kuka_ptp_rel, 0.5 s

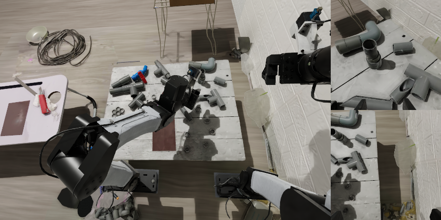R joints -12 77 97 -84 -6 -11, 273 -254 306, 45 1 -89, 0 -100 -1, 95. L joints -35 89 39 17 0 0, 350 -32 107, 69 -48 -54, -57 -82 0, 41. Camera 0 0 700, 39 12 -91, 5 -99 -11

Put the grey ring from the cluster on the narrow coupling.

L: PTP_REL {A1 -1.95, A2 0.46, A3 6.01, A4 -14.84, A5 -0.13, A6 0.30}
L: GRIP(41.5)
